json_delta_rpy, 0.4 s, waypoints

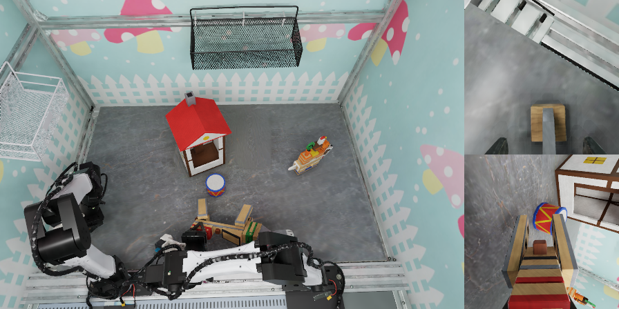R 133 49 134, 81 -12 -57, 58 5 82, 31. L 193 452 33, -29 41 -87, 84 55 -2, 61. Camera -105 -27 986, 51 -3 -86, -3 -100 2

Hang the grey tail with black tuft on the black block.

{"right": {"position": {"x": 0.0, "y": -0.1, "z": 0.0}, "grip": 0.00}, "left": {"position": {"x": -2.8, "y": 11.1, "z": -19.6}, "rotation": {"roll": 0.2, "pitch": -0.8, "yaw": 0.5}}}
